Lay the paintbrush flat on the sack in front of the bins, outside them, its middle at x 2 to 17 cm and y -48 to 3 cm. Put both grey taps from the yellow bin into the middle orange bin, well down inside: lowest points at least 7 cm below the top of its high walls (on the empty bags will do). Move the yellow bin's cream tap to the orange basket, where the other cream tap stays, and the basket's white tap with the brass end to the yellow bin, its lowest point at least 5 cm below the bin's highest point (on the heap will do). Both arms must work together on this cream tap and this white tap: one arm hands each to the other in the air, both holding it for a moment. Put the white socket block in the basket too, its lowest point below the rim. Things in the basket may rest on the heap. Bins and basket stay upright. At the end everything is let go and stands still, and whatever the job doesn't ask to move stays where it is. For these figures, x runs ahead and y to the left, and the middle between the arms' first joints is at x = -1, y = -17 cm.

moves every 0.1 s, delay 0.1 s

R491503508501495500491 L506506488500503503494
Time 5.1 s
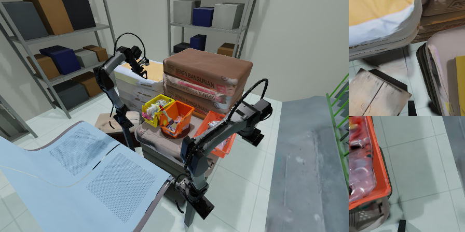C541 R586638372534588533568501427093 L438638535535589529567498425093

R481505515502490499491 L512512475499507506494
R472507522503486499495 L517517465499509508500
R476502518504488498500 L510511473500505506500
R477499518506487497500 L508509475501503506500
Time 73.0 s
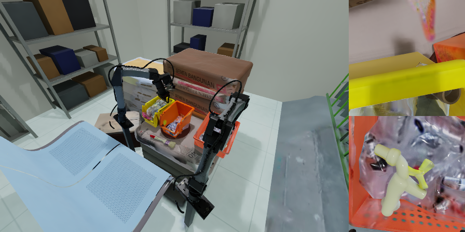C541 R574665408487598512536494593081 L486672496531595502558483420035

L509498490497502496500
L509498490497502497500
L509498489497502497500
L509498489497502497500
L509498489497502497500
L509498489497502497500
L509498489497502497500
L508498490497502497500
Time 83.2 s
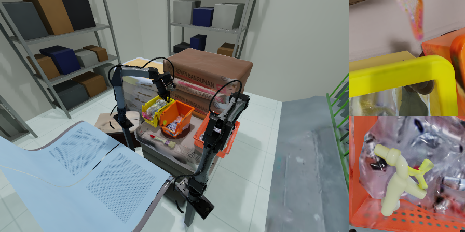C541 R574665408487598512536494593081 L488670493533594499556480420031

L505510500
L505512500
L505512500
L504512500
L504512500
L504512500
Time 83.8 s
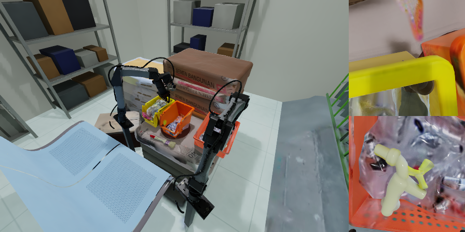C541 R574665408487598512536494593081 L488670493534594499557479420031

L504512500
L504512500
L504512500
L504512500
L504512500
L504512500
L504512500
L504512500
L504512500
L504512500
L504512500
L504512500
L504512500
L504512500500499501469
L504512500500499501469
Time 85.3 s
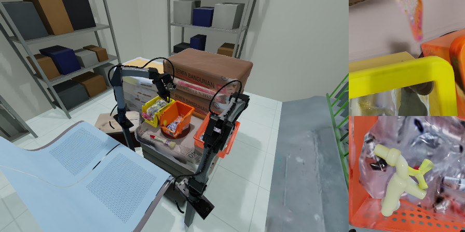C541 R574665408487598512536494593081 L488670492535594498556478420022

L499513505502498503489
L496516507502498505500
L496516507502498505500
L496516507502498505500
L496516507502498505500
L496516507502498505500
L496516507502498505500
L496516507502498505500
L496516507502498505500
L496516507502498505500
L496516507502498505500
L496516507502498505500
L496516507502498505500
L496516507502498505500
L496516507502498505500
L496516507502498505500
L496516507502498505500
L496504505502498505514
L495491504502498505506
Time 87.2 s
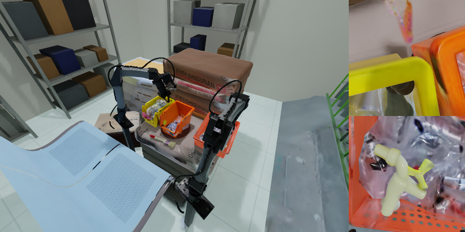C541 R574665408487598512536494593081 L490669490537593498554476419001

L495484502502501505500
L496476499501505503500
L492480500503512503508
L490489501505519504508
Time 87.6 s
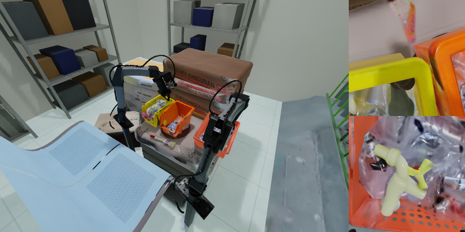C541 R574665408487598512536494593081 L490665491535594500554480419004

L488496501506524505500
L489498502507527504500
L491496502507528503509
L493494502507529503509
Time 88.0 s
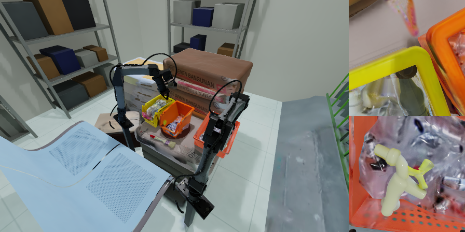C541 R574665408487598512536494593081 L487664492531595500538488408012

L493493501506530502505
L494493501506530502500
L492495500506530503509
L493494500505530503509
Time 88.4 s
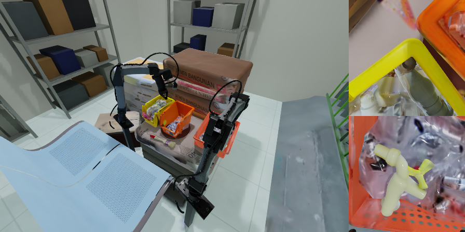C541 R574665408487598512536494593081 L485663494528596499512496401021

L493494500505530503505
L492495500505529502500
L492495500505529502509
L492495499505530503509
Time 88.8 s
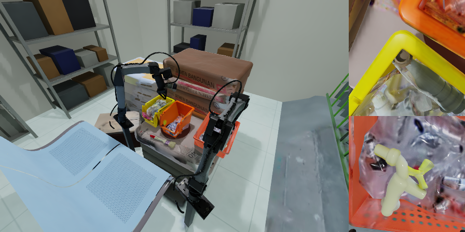C541 R574665408487598512536494593081 L484662495525597499486502401029

L492494500505530502505
L492494500505530502500
L491495501505529503509
L492494501505529503509
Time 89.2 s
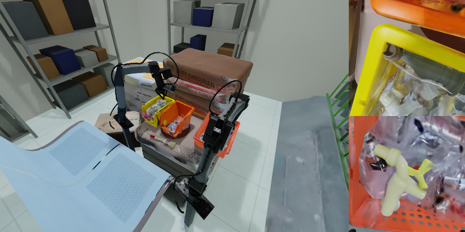C541 R574665408487598512536494593081 L482662495522598498459507409038

L492493501506529503505
L492494502506529503500
L491495502506529503509
L491495503506529503509
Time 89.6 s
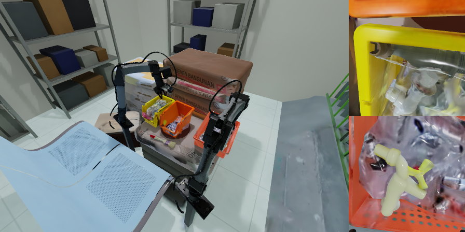C541 R574665408487598512536494593081 L480661496519598499434512426049

L491496503506529503505
L491495503507529503500
L491494503507529503509
L491494503507529503509
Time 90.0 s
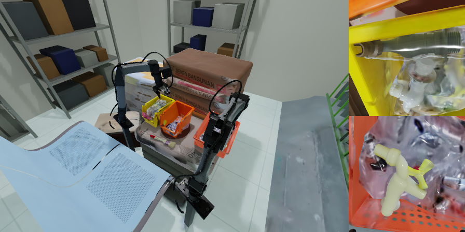C541 R574665408487598512536494593081 L479661497516599501418514444055

L491493503506529503505
L490493503506528503500
L492493501504521502500
L493494500502513501500
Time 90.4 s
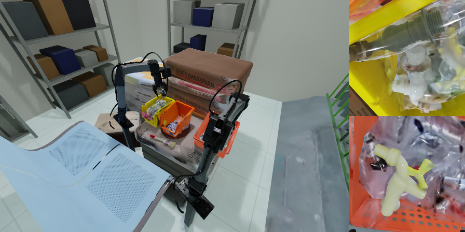C541 R574665408487598512536494593081 L477660498514599504406515468062

L494493499500507501500
L495493499500504500500
L495493498
L495493498
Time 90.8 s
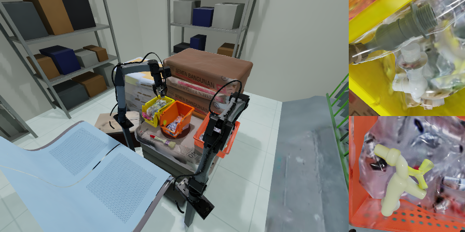C541 R574665408487598512536494593081 L477660498514599504404514476062

L495493498
L495493498
L495494498
L495494498
L495493498
L495493497
L495494498
L498503496498504501495
L501510494498506502495
L502516494498508503500
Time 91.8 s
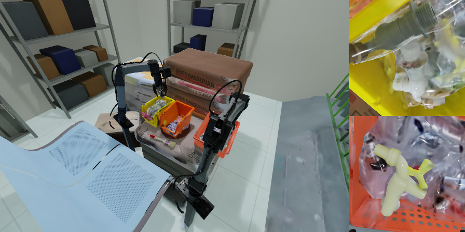C541 R574665408487598512536494593081 L477661498513599505404514478058

L503516493497507503500
L503516495497505502500
L502514495497504502500
L501512494497504501500
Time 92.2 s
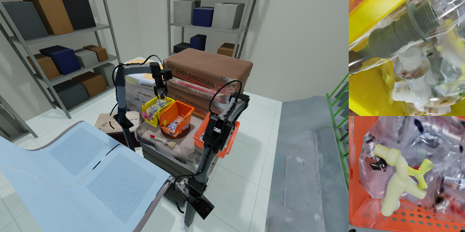C541 R574665408487598512536494593081 L478665499512599504403512481058

L501511494497503501500
L500511494497503501500
L500511493497503501500
L500509493497503501500
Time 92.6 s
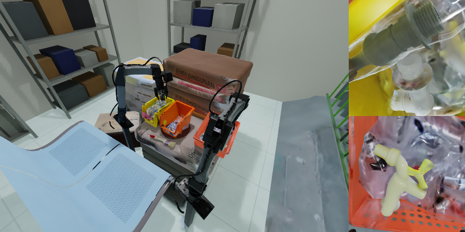C541 R574665408487598512536494593081 L478669499511599504402512482058

L500506493497502501500
L499503493497502501500
L498503493497502501500
L498503493497502502500
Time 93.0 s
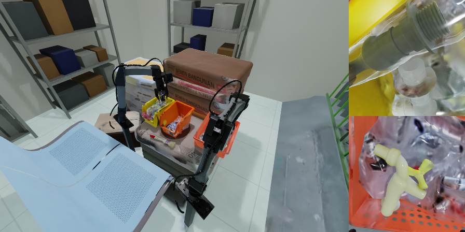C541 R574665408487598512536494593081 L479670499512599504402513483058

L497502493497502502500
L497502493497502502500
L497502493497502502500
L497502493497502502500
L497502493497502502500
L497502493497502502500
L497502494497502502500
L497501495497501502500
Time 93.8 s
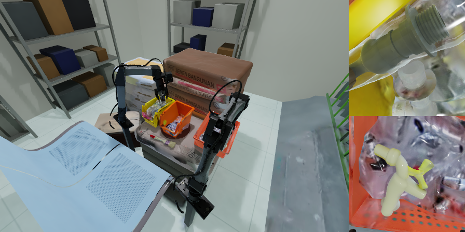C541 R574665408487598512536494593081 L479670498512599504402512483058

L497501497
L498500497
L498500498
L498499498
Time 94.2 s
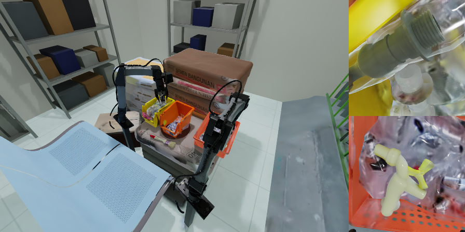C541 R574665408487598512536494593081 L479671498511599503402511484058

L498499498
L498499498
L499499498
L499499498
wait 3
L501504499
L501509499
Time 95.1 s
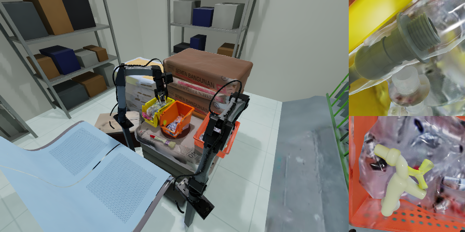C541 R574665408487598512536494593081 L478671497510599502402510484058

L502513499
L502515499
L504513499
L504511500
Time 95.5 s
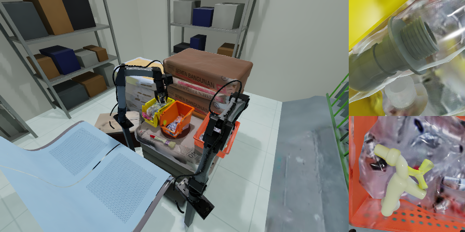C541 R574665408487598512536494593081 L478674497509600501402509484058

L504511500
L504511500
L504509500
L503507500
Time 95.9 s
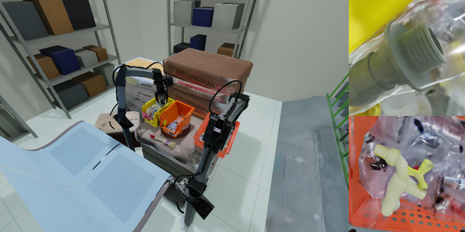C541 R574665408487598512536494593081 L478677497509600501402509484058

L503504500
L502504500500500499460
L501503500500500499460
L501503500500500499461
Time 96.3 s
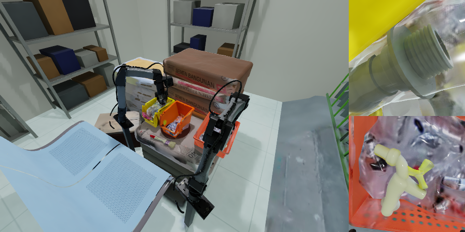C541 R574665408487598512536494593081 L479678497510599501402510484040

L501503500500500499461
L501503500500500499461
L501503500
L501503500
L501503500
L501503500
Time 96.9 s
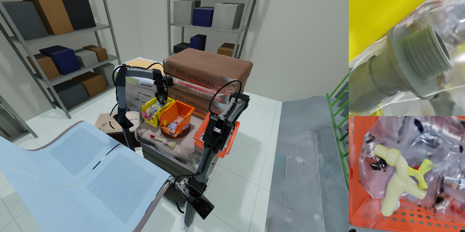C541 R574665408487598512536494593081 L479678497510599501402510484040

L501503500
L501503500
L501503500
L501503500
L501503500
L501503500
L501503500
L501503500
L501503500
L500494499
L500485498
L499472498
L499460497500500499490
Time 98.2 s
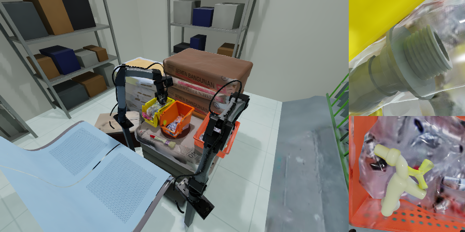C541 R574665408487598512536494593081 L479677496511599501402511485040

L497449497501499497490
L493446496501499497490
L489443495501499497490
L488440496501499497490
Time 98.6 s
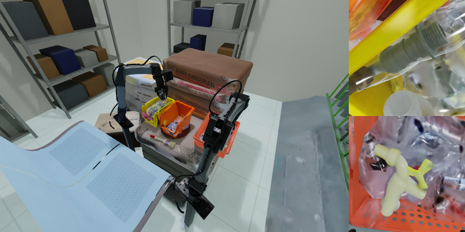C541 R574665408487598512536494593081 L481661495517598502403517486040

L487458497
L487477498
L488496499499498505490
L491497500499498503490
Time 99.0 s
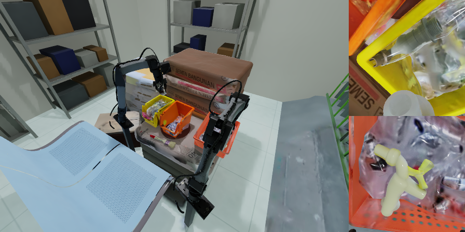C541 R574665408487598512536494593081 L479651495520598503403521486040

L495496500
L496495500
L496495501
L496495501
L496495501
L496495501
L496495501
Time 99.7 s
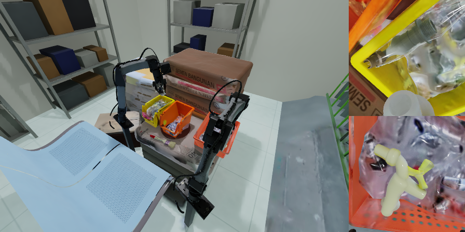C541 R574665408487598512536494593081 L479652494519598502403519486040

L497495501
L498495501
L500495501
L500497501
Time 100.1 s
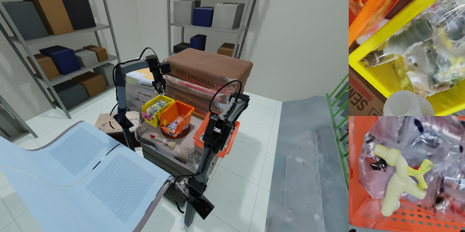C541 R574665408487598512536494593081 L478651494518598502403518485040

L501497500
L501497500
L501498501
L501498501
L501498501
L501498501
L501498501
L501498501
L501498500
L501498501
hold
L505499497499492498490
L509500493497484497490
L513500491496478495490
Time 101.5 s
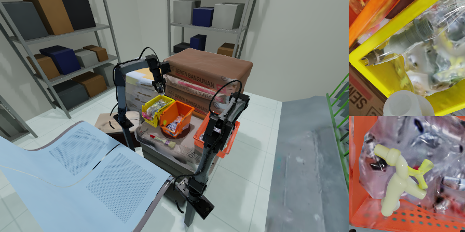C541 R574665408487598512536494593081 L478651494518598502403518481040

L516501490495475494490
L518501490495472493490
L518503491494471493490
L518504491494471494490
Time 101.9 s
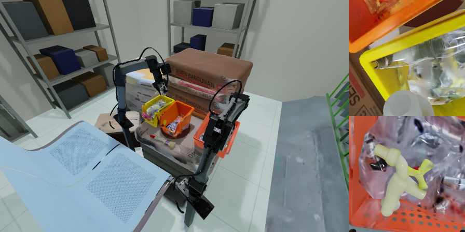C541 R574665408487598512536494593081 L482650490523597501413521456040

L518505492495470494490
L518505492495470494490
L519506493495470494490
L519507494495470494490
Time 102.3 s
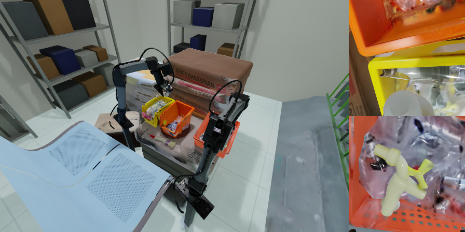C541 R574665408487598512536494593081 L485650486527596502427522435040

L520507494496470494490
L520507494496470494490
L520507494496470494490
L520506495496469493490
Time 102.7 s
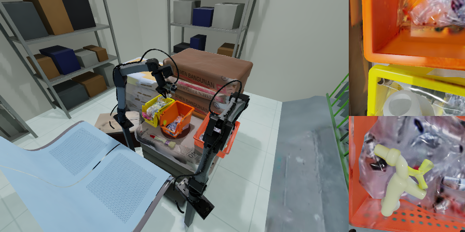C541 R574665408487598512536494593081 L489651482531595504451519415040

L520505495496469493490
L521504495496469493490
L521504496496469493490
L522502496496469492490
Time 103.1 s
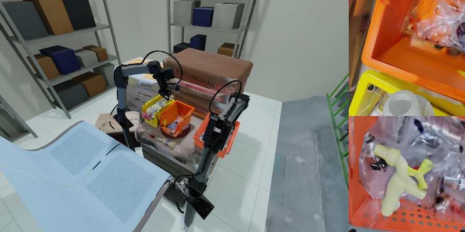C541 R574665408487598512536494593081 L493653479532595507477515404040

L523498496497469490490
L523497495497469490490
L523497495497469490490
L522498496497469490490
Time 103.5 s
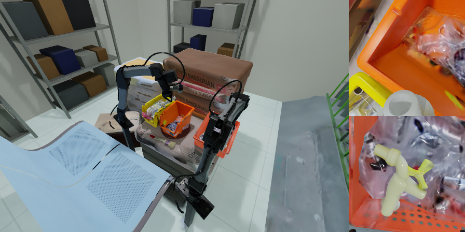C541 R574665408487598512536494593081 L496654476534594511502511401040

L521499497497469490490
L520499497497469491490
L520498497497469491490
L519499497498469492490
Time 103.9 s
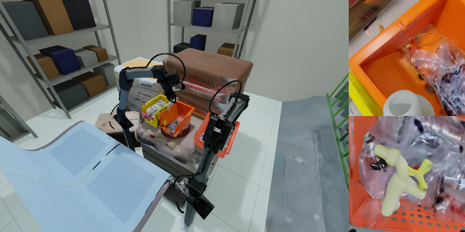C541 R574665408487598512536494593081 L501654472536592515530504405040

L516501497498469493490
L514502497498469493490
L513502498498469494490
L512506499499471495490
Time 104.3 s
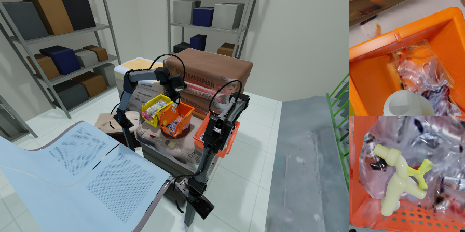C541 R574665408487598512536494593081 L506654468536591519555496416040

L511511500500473497490
L506526503502478501490
L503536504504482504490
L501543506505488506490
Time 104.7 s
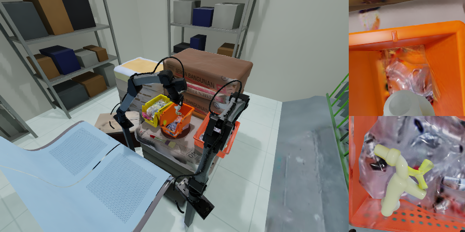C541 R574665408487598512536494593081 L509658466533592523573492432040

L502546506506493507490
L504544506506496506490
L506530506506498503490
L507525505505499501490
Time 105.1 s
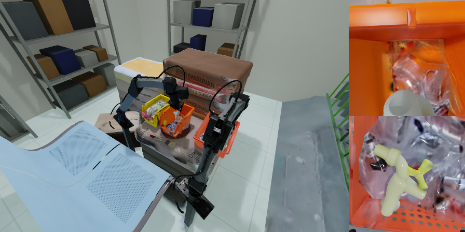C541 R574665408487598512536494593081 L508671466522594527578500437040

L506522506505499500490
L504523506505499501490
L504521506505499501490
L504515506505500500490
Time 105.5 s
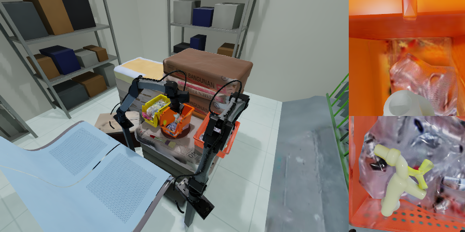C541 R574665408487598512536494593081 L508677466520594527578501437040

L504515506505500500490
L503516506505500500490
L502515506505500500490
L502515507505500500490
